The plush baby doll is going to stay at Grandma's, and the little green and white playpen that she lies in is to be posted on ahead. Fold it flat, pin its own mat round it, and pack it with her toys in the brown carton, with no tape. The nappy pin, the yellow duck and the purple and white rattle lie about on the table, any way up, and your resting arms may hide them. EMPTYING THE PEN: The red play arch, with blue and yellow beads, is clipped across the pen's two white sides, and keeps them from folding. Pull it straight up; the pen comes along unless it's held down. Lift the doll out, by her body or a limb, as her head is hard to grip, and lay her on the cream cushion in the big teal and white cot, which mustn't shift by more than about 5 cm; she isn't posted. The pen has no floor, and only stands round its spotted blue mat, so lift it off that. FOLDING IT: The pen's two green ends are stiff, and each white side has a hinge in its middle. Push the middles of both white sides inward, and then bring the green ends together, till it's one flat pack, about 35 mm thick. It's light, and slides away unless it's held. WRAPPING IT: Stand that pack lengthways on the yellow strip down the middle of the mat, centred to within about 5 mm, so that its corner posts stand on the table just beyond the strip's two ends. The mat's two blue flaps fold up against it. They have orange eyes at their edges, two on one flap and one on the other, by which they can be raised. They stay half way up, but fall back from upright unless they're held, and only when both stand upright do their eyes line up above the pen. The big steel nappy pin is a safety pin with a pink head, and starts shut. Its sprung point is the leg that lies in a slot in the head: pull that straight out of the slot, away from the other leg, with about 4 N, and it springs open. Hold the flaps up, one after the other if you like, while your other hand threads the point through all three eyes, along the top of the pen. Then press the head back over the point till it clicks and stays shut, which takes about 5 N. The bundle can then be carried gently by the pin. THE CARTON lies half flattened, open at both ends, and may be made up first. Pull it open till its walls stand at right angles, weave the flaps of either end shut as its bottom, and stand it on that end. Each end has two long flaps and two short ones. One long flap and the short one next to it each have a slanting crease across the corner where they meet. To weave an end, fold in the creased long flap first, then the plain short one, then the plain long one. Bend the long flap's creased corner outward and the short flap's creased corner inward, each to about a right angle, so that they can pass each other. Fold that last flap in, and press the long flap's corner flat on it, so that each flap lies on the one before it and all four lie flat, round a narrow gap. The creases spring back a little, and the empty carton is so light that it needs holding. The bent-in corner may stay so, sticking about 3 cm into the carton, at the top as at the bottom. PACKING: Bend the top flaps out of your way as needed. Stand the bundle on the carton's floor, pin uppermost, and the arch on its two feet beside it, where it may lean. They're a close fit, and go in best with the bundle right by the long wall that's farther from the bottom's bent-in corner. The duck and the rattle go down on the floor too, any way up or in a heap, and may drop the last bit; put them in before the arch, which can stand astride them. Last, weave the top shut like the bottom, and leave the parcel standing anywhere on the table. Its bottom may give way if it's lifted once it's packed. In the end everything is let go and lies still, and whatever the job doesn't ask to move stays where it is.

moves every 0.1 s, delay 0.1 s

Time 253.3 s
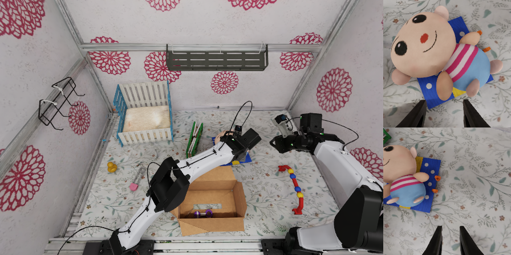C550 R594662368476579557593502537024 L549676364513583555597501476045

R503497504
R503497503
R502498502
R502498502
R502498502
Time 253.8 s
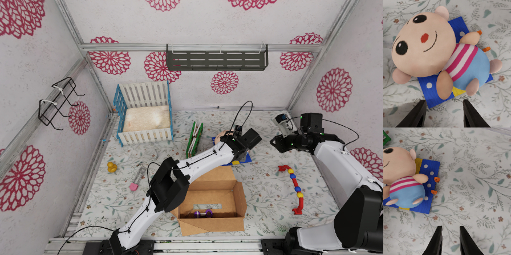C550 R594661368476578557593501537024 L549676364513582555597501476045

R502498502
R502498502
R502498502
R502498502
R501498502
R501498502
R500499501
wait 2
L499501503501505501492
L498502505502510502492
